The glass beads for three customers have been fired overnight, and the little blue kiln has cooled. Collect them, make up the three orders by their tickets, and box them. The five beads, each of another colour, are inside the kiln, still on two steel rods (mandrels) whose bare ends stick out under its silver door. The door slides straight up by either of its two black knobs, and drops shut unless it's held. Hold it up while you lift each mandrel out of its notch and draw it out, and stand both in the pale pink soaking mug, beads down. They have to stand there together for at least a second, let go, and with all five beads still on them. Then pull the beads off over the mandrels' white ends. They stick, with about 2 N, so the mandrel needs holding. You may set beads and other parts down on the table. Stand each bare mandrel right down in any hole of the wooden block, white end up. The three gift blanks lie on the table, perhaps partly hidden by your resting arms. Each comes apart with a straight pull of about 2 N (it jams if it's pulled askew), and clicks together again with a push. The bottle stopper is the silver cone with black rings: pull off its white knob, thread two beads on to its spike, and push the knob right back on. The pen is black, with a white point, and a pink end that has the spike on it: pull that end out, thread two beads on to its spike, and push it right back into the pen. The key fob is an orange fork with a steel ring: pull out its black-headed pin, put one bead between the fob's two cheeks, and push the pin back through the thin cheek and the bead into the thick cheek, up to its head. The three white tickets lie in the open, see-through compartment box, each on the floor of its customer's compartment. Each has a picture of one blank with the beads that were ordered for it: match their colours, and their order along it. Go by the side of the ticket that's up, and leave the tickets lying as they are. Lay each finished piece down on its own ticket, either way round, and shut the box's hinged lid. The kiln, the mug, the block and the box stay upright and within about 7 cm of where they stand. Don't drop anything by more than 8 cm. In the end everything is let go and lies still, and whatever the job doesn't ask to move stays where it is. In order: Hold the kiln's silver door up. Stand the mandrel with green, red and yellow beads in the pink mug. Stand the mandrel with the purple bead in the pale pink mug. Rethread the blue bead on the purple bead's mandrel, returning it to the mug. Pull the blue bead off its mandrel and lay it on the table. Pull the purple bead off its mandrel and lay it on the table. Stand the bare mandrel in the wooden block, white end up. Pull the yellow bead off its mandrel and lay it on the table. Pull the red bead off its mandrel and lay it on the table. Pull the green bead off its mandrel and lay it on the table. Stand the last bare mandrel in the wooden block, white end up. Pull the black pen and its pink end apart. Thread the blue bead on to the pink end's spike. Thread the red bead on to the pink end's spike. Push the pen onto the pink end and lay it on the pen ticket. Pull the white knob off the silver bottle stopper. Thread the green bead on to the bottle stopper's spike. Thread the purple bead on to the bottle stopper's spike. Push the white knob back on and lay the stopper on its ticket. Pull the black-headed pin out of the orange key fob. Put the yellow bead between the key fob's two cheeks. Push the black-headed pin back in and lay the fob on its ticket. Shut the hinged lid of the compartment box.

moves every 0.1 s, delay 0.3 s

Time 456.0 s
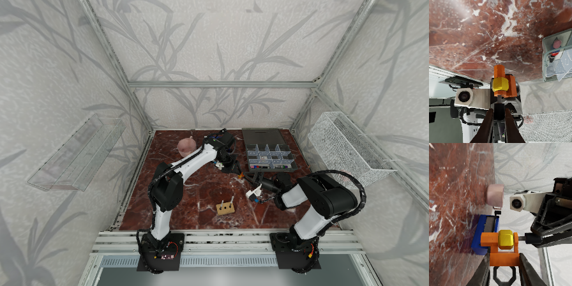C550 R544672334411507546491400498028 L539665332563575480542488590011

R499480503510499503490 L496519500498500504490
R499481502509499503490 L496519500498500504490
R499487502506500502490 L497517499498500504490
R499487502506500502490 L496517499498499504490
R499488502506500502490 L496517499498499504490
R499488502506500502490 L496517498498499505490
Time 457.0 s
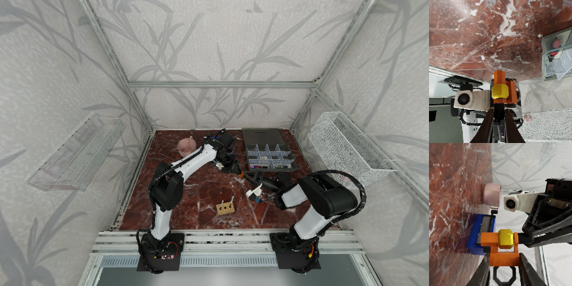C550 R544671334411505546492400496028 L539665333565573480542488590012

R499487501506500502490 L498506498499500503505
R499488500506500502490 L499501499500500501518
R501497498503501500490 L501495497499500500510
R501504498500501499490 L495487498499500501508
R502519497493501497490 L492477499
R502528498489501495490 L488468500499501502500
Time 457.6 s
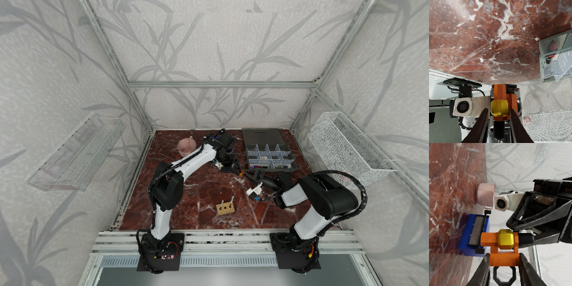C550 R543663335411497545496401485029 L538667333564575481541488590029

R503533499486502495490 L485462503
R503534499486502495490 L480463500505504504500
R503534499485502494490 L474469496509507506500
R503534499485502494490 L465473491518514509500
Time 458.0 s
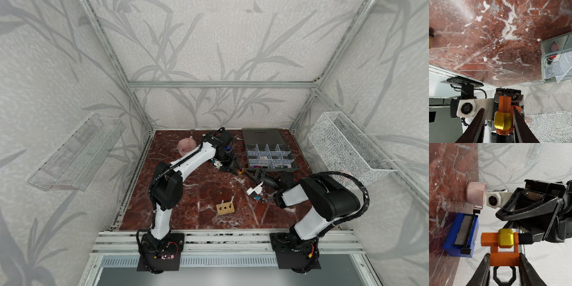C550 R543662335410495544497402482029 L536661334562576480542489590030

R503535499485502494490 L458472488526520511500
R503535499485502494490 L452466488534524511507
R503535499485502494490 L449463487539527511507
R505533501481505496490 L448468487540528512507
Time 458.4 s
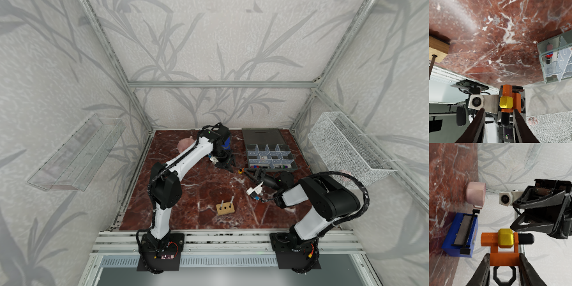C550 R543662335410495544497402482029 L528658334553583482552485584030

R507530504477508498490 L449474490540529513500
R513522511468517502490 L450479494541529513500
R518515518461524506490 L453480497542529513500
R522513522454529509490 L454479500543530512500
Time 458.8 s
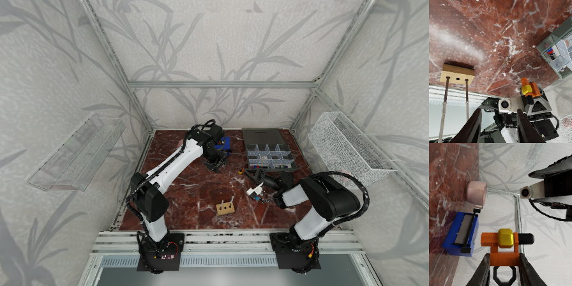C550 R543663335411496546496402483029 L513651329541591499574467558039

R524521524447532510490 L456477503544529511500
R526532526442534511490 L457478505545529511500
R527535528441535511490 L458479506546530511500
R529541527440536511490 L460480507546530512500
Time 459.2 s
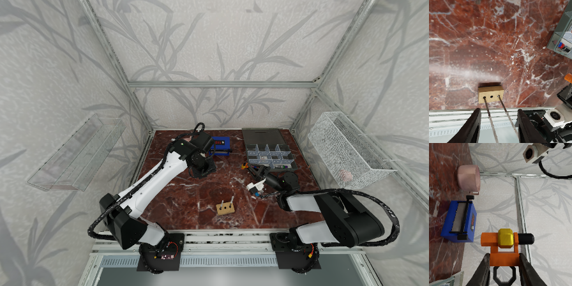C550 R548653339423495564506400500029 L497650324532593519591464522039

R531545524440536511490 L462479508547530512500
R532548519440536510490 L464479508546530512500
R533547514442536510490 L466479508546530512500
R533547510444536510490 L477477509539526509500
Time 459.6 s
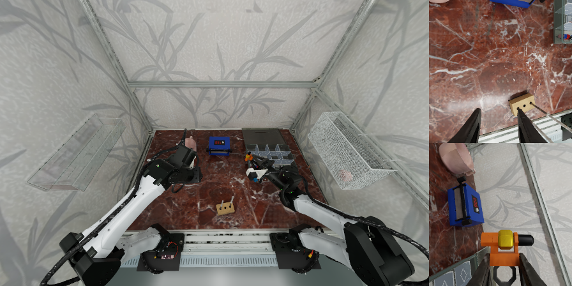C550 R554648350447515584531411535028 L480651321531584545595476479039

R534550507444536510490 L489476508533523507500
R534555503444535510490 L502475509524518503500
R536554500445535510490 L507476509518513501500
R538553496446536510490 L509476508514508499500
